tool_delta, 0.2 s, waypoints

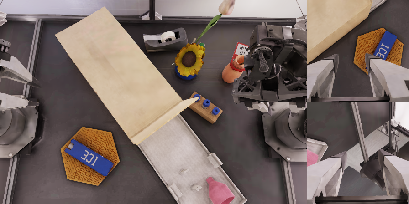R 276 486 131, 50 80 -33, 81 -57 -17, 38. L -228 431 152, 58 82 0, -1 1 -100, 32. Camera 773, 1 95 30, 100 -1 0

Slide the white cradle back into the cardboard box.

R461483518502538486499 L500500500500500500501
